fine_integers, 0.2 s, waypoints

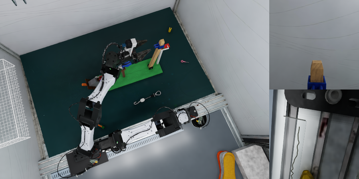R 1 132 19, -2 18 -98, 99 17 1, 0. L 380 -188 327, -1 -97 23, -100 1 2, 51. Camera 9 12 1093, 23 -8 -97, -34 -94 0
116,13234,1939,-19358,-22958,-1916,0,37993,-18821,32667,10411,-10323,12862,5094

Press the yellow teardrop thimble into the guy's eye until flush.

-178,12984,1862,-19316,-22989,-1593,0,37988,-18817,32671,10403,-10323,12867,5182
